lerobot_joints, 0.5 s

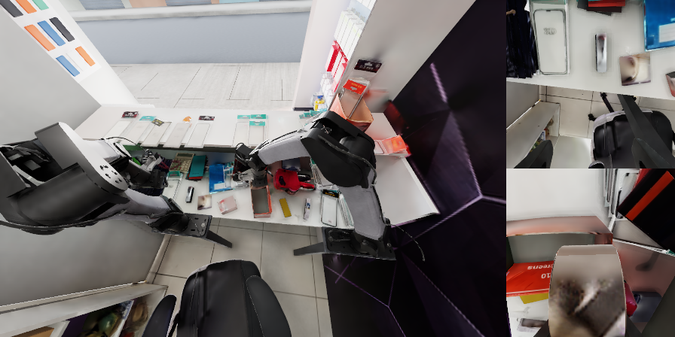R joints 58 129 82 -36 8 -44, 240 39 191, 17 2 -99, 97 20 17, 46. L joints 50 74 36 -43 5 44, 140 466 275, 14 6 -99, 11 -99 -5, 69. Camera -82 5 803, 53 10 -84, 11 -99 -5
{"right_j1.pos": 58.0, "right_j2.pos": 129.1, "right_j3.pos": 81.8, "right_j4.pos": -35.8, "right_j5.pos": 8.0, "right_j6.pos": -44.2, "right_grip.pos": 50, "left_j1.pos": 49.7, "left_j2.pos": 74.4, "left_j3.pos": 35.9, "left_j4.pos": -43.0, "left_j5.pos": 4.5, "left_j6.pos": 43.6, "left_grip.pos": 75}

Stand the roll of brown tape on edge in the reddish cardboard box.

{"right_j1.pos": 58.0, "right_j2.pos": 129.1, "right_j3.pos": 81.8, "right_j4.pos": -35.8, "right_j5.pos": 8.0, "right_j6.pos": -44.2, "right_grip.pos": 2, "left_j1.pos": 41.7, "left_j2.pos": 114.4, "left_j3.pos": 29.8, "left_j4.pos": 7.7, "left_j5.pos": 5.2, "left_j6.pos": 31.7, "left_grip.pos": 74}
